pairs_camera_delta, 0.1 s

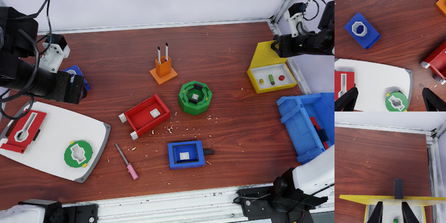R 383 -229 664, -17 -30 94, 97 -20 12, 25. L -267 -56 506, 3 7 100, 99 16 -5, 95. Camera 617, 0 -44 -90

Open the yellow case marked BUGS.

R: position x=+3 y=-3 z=+1 rotation rx=+0.5 ry=+1.3 rz=-0.4 grip=+1 | L: position x=+0 y=+0 z=+0 rotation rx=+0.1 ry=+0.0 rz=+0.0 grip=+1
